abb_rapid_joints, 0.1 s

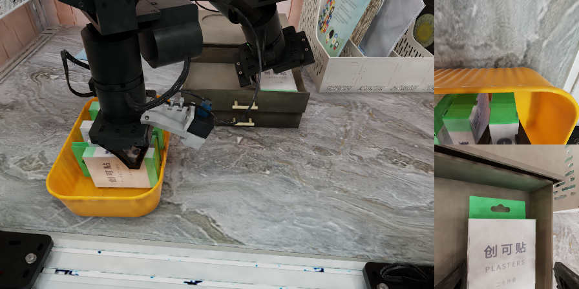R joints 40 115 85 -48 35 27, 380 -107 86, 49 -32 -81, 6 -91 41, 88. L joints -53 85 53 -59 0 33, 141 117 70, -1 2 -100, -100 -6 1, 17. Camera -163 -16 397, 73 3 -69, 7 -100 3
T_ROB_R: MoveAbsJ [40.1,114.6,85.1,-48.4,35.5,26.7], vmax, fine, tool0;
T_ROB_R: g_MoveTo 88.3;
T_ROB_L: MoveAbsJ [-53.0,84.8,53.5,-59.3,-0.1,33.4], vmax, fine, tool0;
T_ROB_L: g_MoveTo 17.3;

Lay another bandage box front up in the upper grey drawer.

T_ROB_R: MoveAbsJ [38.7,110.6,80.4,-47.1,36.5,25.1], vmax, fine, tool0;
T_ROB_R: g_MoveTo 88.4;
T_ROB_L: MoveAbsJ [-53.4,82.4,59.7,-70.6,-0.1,33.0], vmax, fine, tool0;
T_ROB_L: g_MoveTo 13.5;
